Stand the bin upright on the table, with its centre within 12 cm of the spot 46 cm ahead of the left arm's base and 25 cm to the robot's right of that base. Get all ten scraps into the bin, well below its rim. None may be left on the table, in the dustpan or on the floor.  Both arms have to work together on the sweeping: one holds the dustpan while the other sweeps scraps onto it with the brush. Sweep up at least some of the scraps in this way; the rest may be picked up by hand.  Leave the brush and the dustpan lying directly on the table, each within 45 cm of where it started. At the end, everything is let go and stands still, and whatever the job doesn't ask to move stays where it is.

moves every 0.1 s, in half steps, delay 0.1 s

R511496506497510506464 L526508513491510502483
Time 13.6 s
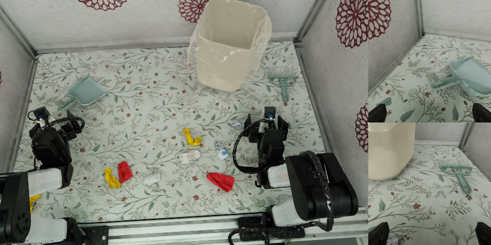C564 R569702357513531594599489490093 L390695352458530586590504543094

R522492512494518509464 L552516524483520503483
R544472517491536517482 L599526537468536506491
R561450520490552520500 L632532544457550512500
R575434502489564524500 L657540530446560516500
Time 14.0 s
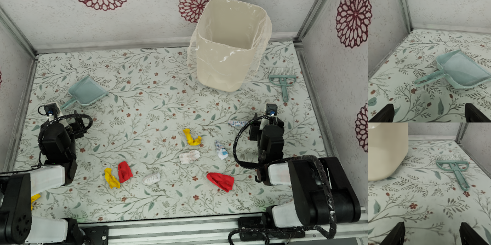C564 R572700359519535592598492483058 L400698356468537587594508532077

R585440482483572523500 L665546510439564519500
R586436457480572521500 L665548479436566524500
R584426445479572516500 L663548456433568528500
R569398450482562511500 L657540426435570530500
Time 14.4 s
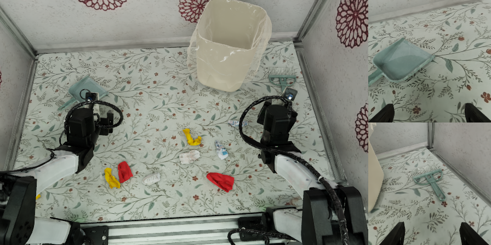C564 R581686361540540583589503455058 L428701360494556582598519494077

R554378462482554507500 L648530408437570533500
R529374489481536504500 L633522383436570537500
R506378513481520502500 L618512366438572537500
R484402542478504500500 L597500348439572539500
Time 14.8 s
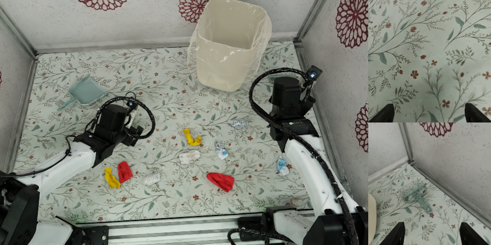C564 R586661362554544572578507438058 L455703348513577562584525452077

R464422562476492497500 L577494334441572544500
R446428577478482498500 L553484321442572546500
R437424584480476498500 L534476315444572546500
R426424586482470499500 L506504340444568546500
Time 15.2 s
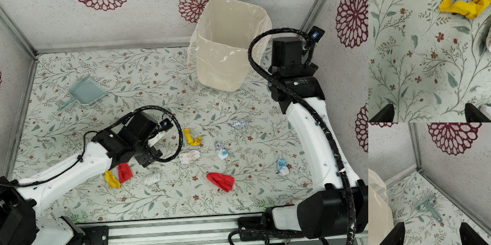C564 R581645376551548571580504440058 L473699326517592536554522419077

R421428584482466499500 L487532367444566548500
R418452576480466498500 L472556411449554541500
R418472568478466498500 L469564441457542532500
R434518557475476501500 L475538463472528519500
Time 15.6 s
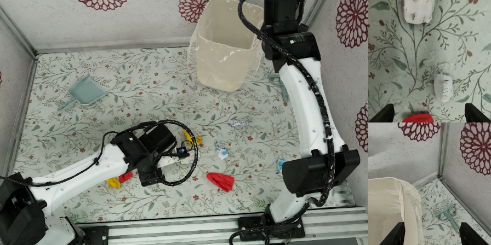C564 R568631393538550577588504453058 L476703309506599510523509403077

R450552549473486503500 L482512476484516509500
R472568531473496503500 L485500483489508506500
R484564519479502504500 L484500487491504506500
R490538500487502504500 L484498487491504506500
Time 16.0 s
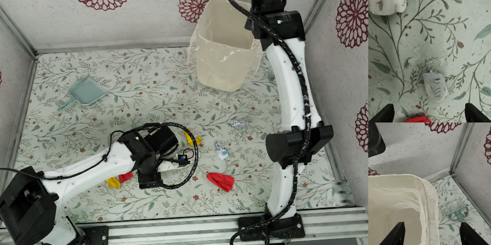C564 R561636403532558574592501460058 L475706307503600504514503401077

R494510491495502503500 L484500489491502506500
R493494493 L484498489491502506500
R493494493 L486498489493500507500
R493494493 L486498489493500505500
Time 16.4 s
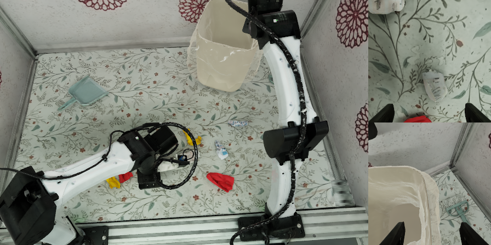C564 R561640403532562572591499459058 L475706307502600503514503401077

R495494493 L486500489493500505500
R495494493 L486500489493500505500
R495494493 L486500489493500505500
R495494493 L486500489493500505500
R495494493 L486500489493500505500
R495494493 L488500489493502505500
R497494493 L490498490495502505500
R499494494 L495498493
R501492494 L497498495
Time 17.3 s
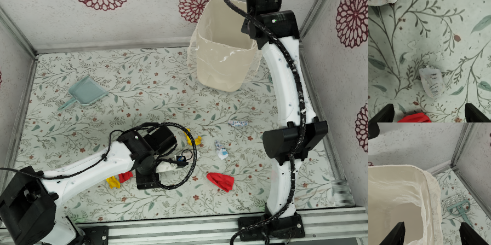C564 R560640403532562572591500459058 L473706306501600501513501401077

R503492496
R503492496
R503490496
R502490498
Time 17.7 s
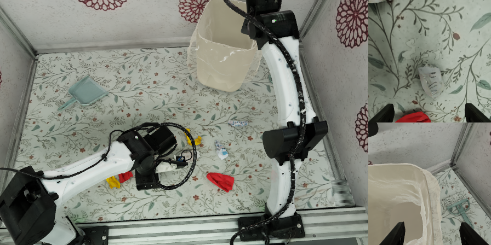C564 R560641403532563571591500459058 L473706305500600500513500401077

R502490498
R502490498
R502490498
R502490498
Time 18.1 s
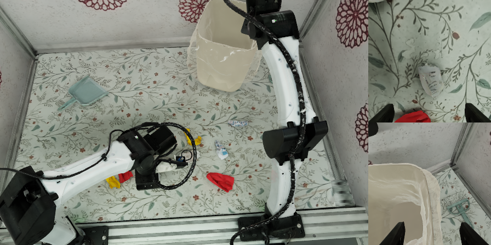C564 R560641403532563571591500459058 L473706305500600500513500401077

R502490498
R502490498
R502490498
R502502500 L502524502
R504514503 L502546502
R506532509 L502566502
R507534518510500502500 L498576500
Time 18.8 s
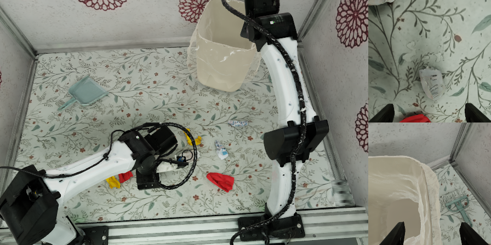C564 R560646402533565568591497459058 L473709306500600500513500401077

R508528524514500503500 L500566502
R509522528516500503500 L503552505
R507510528518500503500 L505542505
R508502524518500501500 L502540502
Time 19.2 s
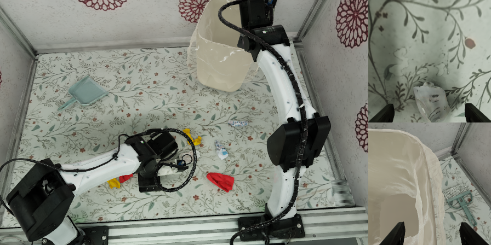C564 R560657403533567567591496460058 L473717306499600499513500401077

R508486520518500501500 L498532500
R509488518512500500500 L496524497
R509490516508500500460 L496506497500500500460
R510492514506500499460 L494492497500498500460
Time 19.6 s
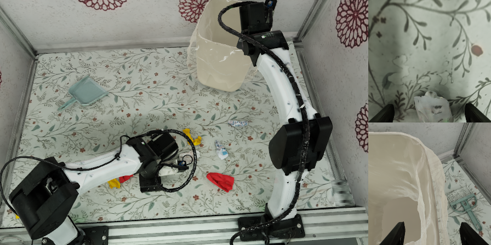C564 R560657404532564570591499459048 L473719306500600500513500401067

R510496512504500499461 L494492499500498500460
R511500508502500498481 L494492499500500500462
R509502506500500498492 L498500500502500500472
R509502506500500498492 L500508500502500498480
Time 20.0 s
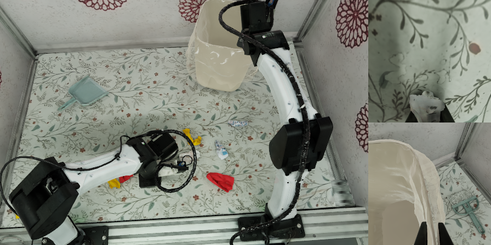C564 R560656405531563572591501459009 L473719305499600499513499401021

R509502506500500498492 L500508502502500498480
R509502506 L498508502502498498480
R509502506 L496508499
R509502506 L496508497
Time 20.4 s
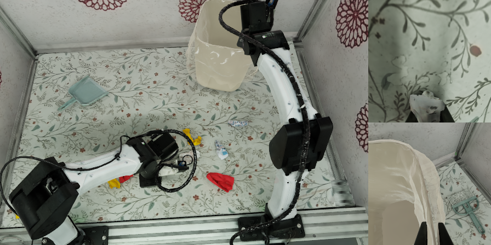C564 R560656405531563572591501460009 L474719306500600500513500401021

R509502506 L494508497
R507502505 L494508497
R507502503 L494508497
R507502503 L494508497
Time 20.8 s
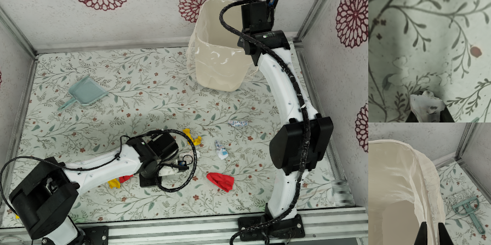C564 R560656405530563572592501460009 L474719306500600500513500401021

R507502503 L494508497
R507502503 L494508497
R507502503 L494508497
R507502503 L494508497
R507502503 L494508497
R507502503 L494508497
R507502503 L494508497
R506502503 L494508497
R507502503 L494508497
R506502503 L494508497
R506502501 L494508497
R506502501 L494508497
R506502501 L494508497
R506502501 L494508497
R506502501 L494508497
R506502501 L494508497
R506502501 L494508497
R506480501503504496492 L494480499
R506460501505504497492 L494450499
R502428500507502495492 L486404522506484489490
R498398498511502494492 L483360548515470476490
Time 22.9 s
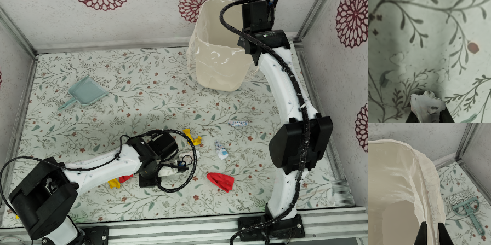C564 R560656406530563571592500461008 L473717306499600499513499401020

R464394485513494496492 L466336571524454462490
R430398474516486501492 L455336577527444456490
R386416468517476509492 L440346566527442454490
R348428463518468512492 L436350559528442452490
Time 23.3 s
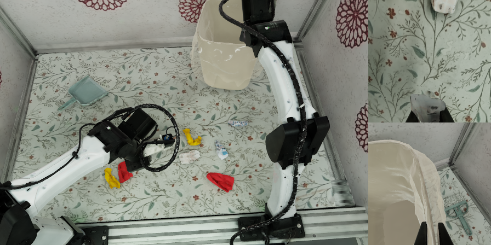C564 R560650405534562570592491462008 L467694317516598515536508407020

R333428458519464516492 L432348546531444453490
R335424456521464518492 L429342539536446452490
R344420454521464520492 L436354524535452456490
R346420452518464522492 L440368515532458459490
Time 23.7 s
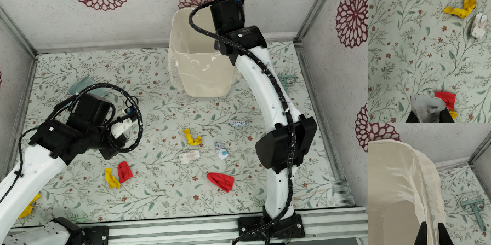C564 R538651401524563574597489478008 L454672325529588538564512424020

R345420450518462524492 L458398508525470468490
R343420449516462523492 L470420506519478475490
R346418452516462523492 L489446506514488482490
R350420455515464525492 L499462506511494488490
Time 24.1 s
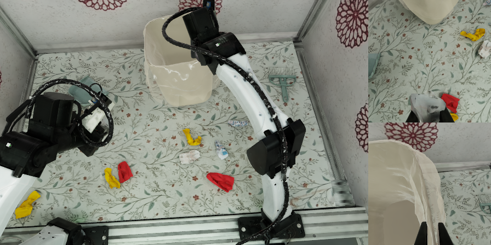C564 R518651395511563577599489495008 L446659326532579552577510437020

R370442465513470525492 L503468507510496492490
R392466471510476524492 L503468507510498492490
R422490481506484522492 L503468507510498492490
R445506489504490521492 L502468509512498492490
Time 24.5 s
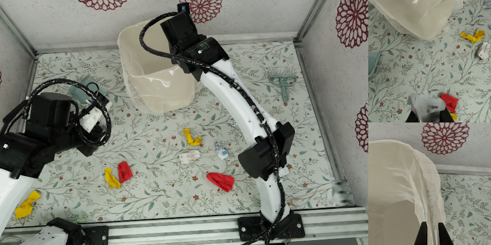C564 R502650390500563578599490508008 L446659325533579552578509438020

R456510494506492523492 L502468509512498492490
R461514488504492523492 L502468509512498492490
R466522485499492518492 L502468509512498492490
R466530487495494515492 L502468509512498492490
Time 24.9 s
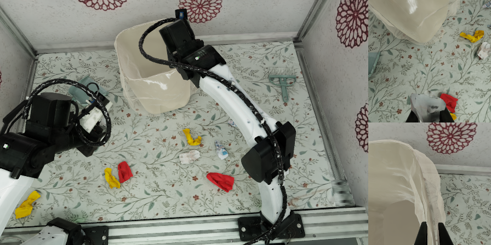C564 R501653391497561579599494509008 L446659325533579552578509437020

R463530489493494513492 L502468509512498492490
R466528487494494511492 L502470509511498494490
R469526484492494509492 L504474511509498496490
R471524482491494506492 L504484511507498497490
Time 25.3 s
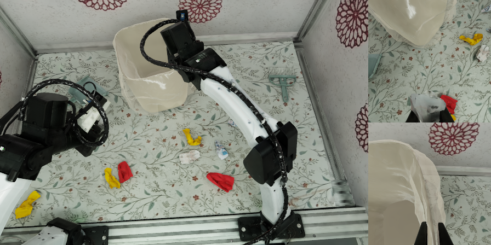C564 R500654392494559581600497509008 L446657325534577554578509438020

R473524483491494506492 L502490509
R473524483491494506492 L502494509
R473524483491494506492 L502494509
R473524481491494506492 L502494509
R473524481491494506492 L502494509
R473524483491494506492 L502494509
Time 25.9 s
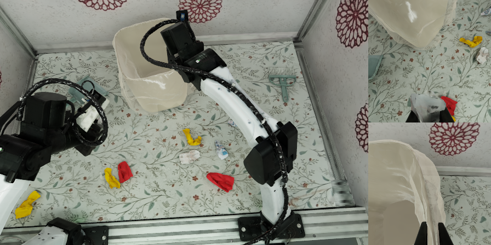C564 R500654392494559581600497509008 L446656325534577555579509439020

R473524483491494506492 L503494507
R473524483491494506492 L501496506
R473524483491494506492 L501498504
R471524482491494506492
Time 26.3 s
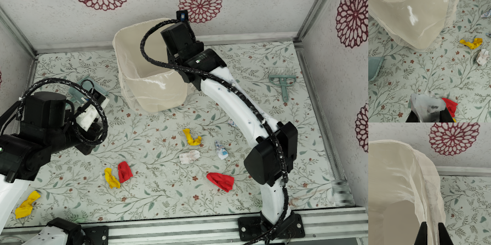C564 R500654392494559581600497509008 L446655326534576556579509439020

R473524483491494506492
R473524483491494506540 L508484522502498498490
R473524483491494506540 L516466542505496497490
R473522481489494506537 L532440577507490493490
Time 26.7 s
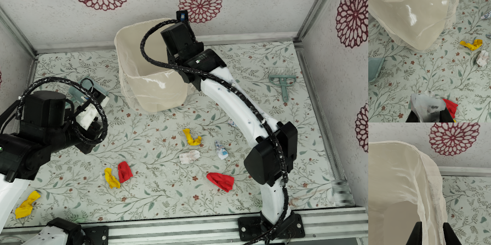C564 R500654392494559581600497509033 L447653328535575557579509439020

R473516481491494506512 L541426604510486490490
R475488473491494504506 L552424622511482486490
R478460465491494504500 L555428627513478484490
R491434449489490502500 L560440630511478484490
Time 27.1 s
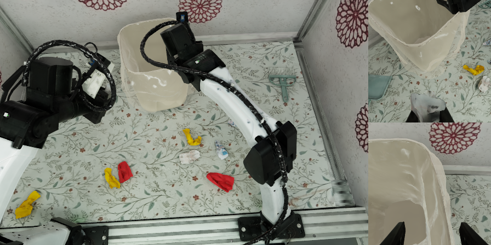C564 R499655391494560580600497509057 L454641344536569563583507445020

R508420436488486500500 L564450633511478484490
R544442411480472490500 L565476639509478485490
R577458389473460481500 L564502643507480487490
R601490389468448467519 L561538638504484491490
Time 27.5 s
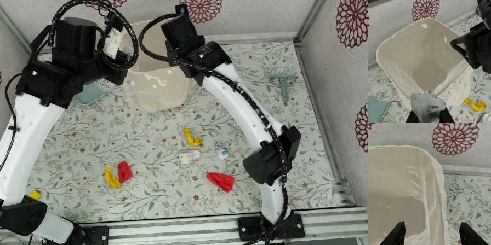C564 R501647386491564577599495515057 L466633366536562570588503452020

R610516405465442459519 L557560635503488493490
R601568430459432449510 L546574611503490496490
R593616443450424441500 L539570593504494499490
R589636440446416445500 L529552563506496499490
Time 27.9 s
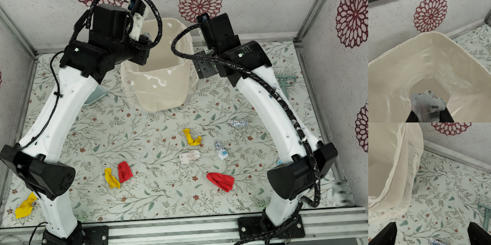C564 R522651377492576564590478538076 L474644386535562571590499457020

R589630432446412451500 L523532547508496500490
R583618418446406463500 L515512529508496500540
R579610407446402473500 L509506518506498499540
R563612406447400482500 L506508513504498501540
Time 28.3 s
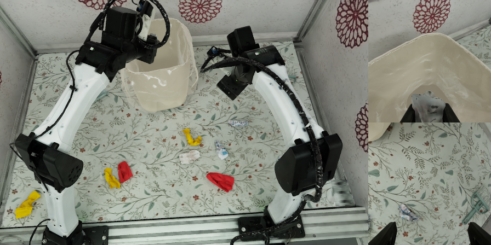C564 R541674371497592538563472572076 L477649392534560572591499458043

R546618407447400488500 L504510511502498502514
R515616423451412489500 L494494491500498502508
R495620440455424489500 L481474472
R484600456465442491500 L454456430493498505500
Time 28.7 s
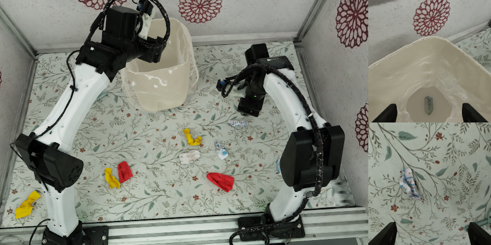C564 R552693362498599514526487596076 L478648393535559573591499458071

R481574464473456493500 L431438385487500506500
R479534470482472497500 L402442363484498511518
R481512472486482499500 L382460363481496515518
R486504469485490501500 L361510398477494524510
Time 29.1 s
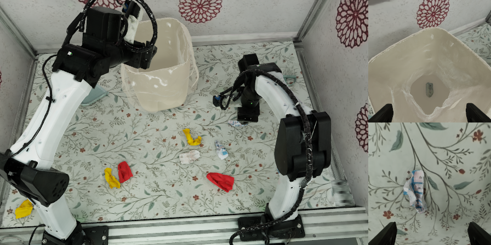C564 R552704361501600507506493600076 L468639379533562571591499459084

R486504465484494501500 L350556430472494531500
R487504463483494503500 L342588455468496537500
R485504462483496503500 L340594461468498537500
R485504462483496503500 L345584450471502535500
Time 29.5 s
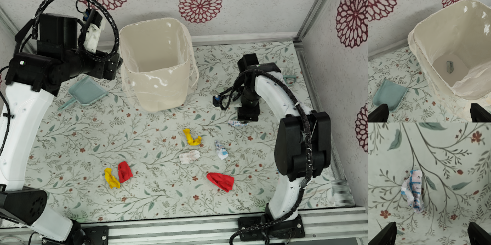C564 R552704362501600508504492600076 L443641370520571567594506466089

R485504462483496503500 L349568438475504534500
R485504460481496502500 L356560423475506532500
R485504460481496502500 L362560414474506530500
R485504460481496502500 L370566404470508527500
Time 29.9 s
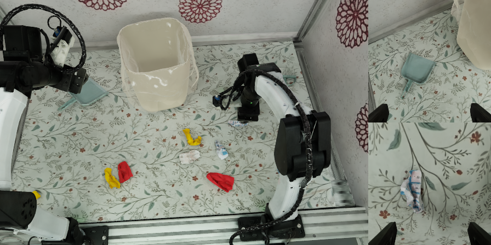C564 R552704362501600508504492600076 L417652364505580559594516470089

R485504460481496502500 L375572396469508525500
R485504460481496502500 L384574384466510520500
R487504463483498503500 L392572375464510516500
R490502468485498503500 L406570364463512511500
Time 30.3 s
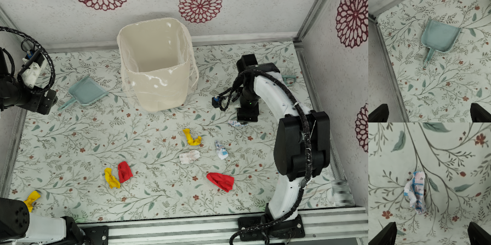C564 R551705360501600506503494600076 L393661350494587549593523471089

R494500477489500502500 L418572356464512507500
R496500481491500502500 L436574345463514501500
R496500481491500502500 L450574340464514497500
R495500483491500502500 L469574333465516493500
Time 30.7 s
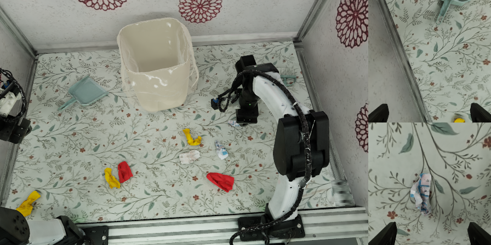C564 R551705359501600504502496600076 L375670330488593536593523470089

R495500483491500502500 L484574330466518487500
R495500483491500502500 L507576328467518481500
R497498483491500502500 L523576329470518476500
R495498485493500503500 L544592348470518474500
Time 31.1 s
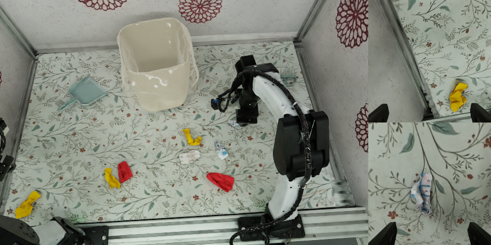C564 R551705359501600503502497600076 L367680304490597523593517469089

R496498487493500503500 L554604366470518474500
R496498489 L556616411469518480500
R496498491 L542618443470516488500
R498498491 L527596466474512497500
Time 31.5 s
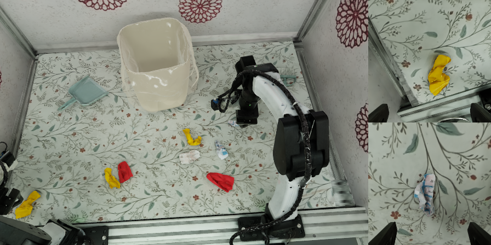C564 R550705358501600502502498600076 L371695286499599511594505465089

R498498491 L517576477478508500500
R497496493 L514550482484506499500
R498496491 L518534481487502495500
R497496493 L522522480487502491500
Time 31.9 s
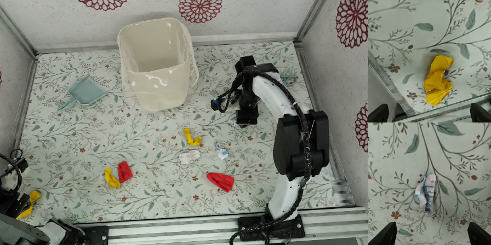C564 R550705358501600502502498600076 L371704285495600505592506461089

R497496493 L528520479488502488500
R497496493 L533520478489502486500
R497496493 L533520478489502486500
R497496493 L535520476489502486500
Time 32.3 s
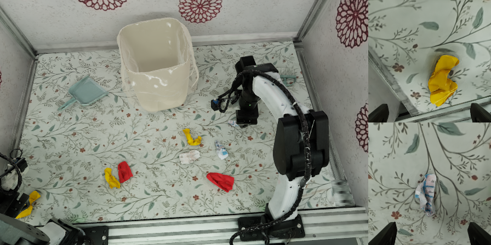C564 R550705358501600501502499600076 L370704285493600505592508461089

R497496493 L535520476489502486500
R497496495 L535520476487502485500
R498496498 L535520476487502485500
L535520476487502483500
L535520476489502484500
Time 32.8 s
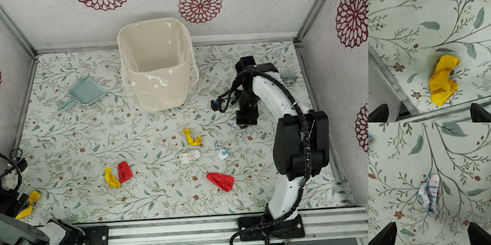C564 R550705357500600500502500600076 L369704285493600505592509461089

L535520476489500484500
L537520477489502484500
L537520479489502484500
L537520479489502484500
L537520479489502484500
L537520477489502484500
L537520477489502484500
L533518478489502486500
L530514479490502486500
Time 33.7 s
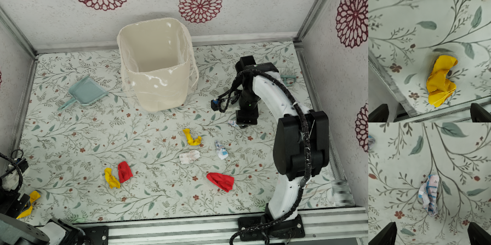C564 R550705357500600500502500600076 L370705285494600504592507461089

L530514481490502486500
L530514479490500486500
L530514481490502486500
L530514481490502486500
R496526499 L528536483490502486500
R494550501 L528556483490502488500
R492572500 L525570485490500488500
R490586500 L516570489492500490500
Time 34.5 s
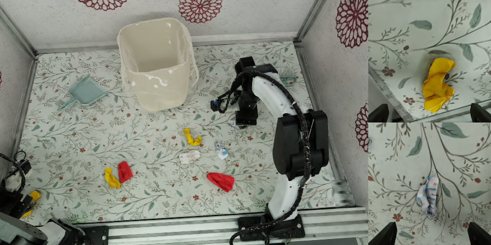C564 R550708357500600500502500600076 L372709284496600503592504461089

R491572504 L510558492495500495500
R492556509506502501500 L509548494495500495500
R494544509506502501500 L512540490494500497500
R497542506506502501500 L512538490495500495500
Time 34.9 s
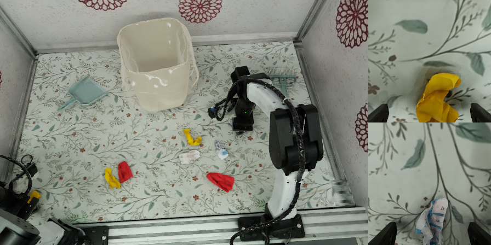C564 R549718357500600498501502600076 L371717284497600502592503461089

R498532502 L517530487493502495500
R498530498 L519522485493502493500
R499512496500504500460 L519508485493502493460
R499494494500504500460 L519496485493500493460
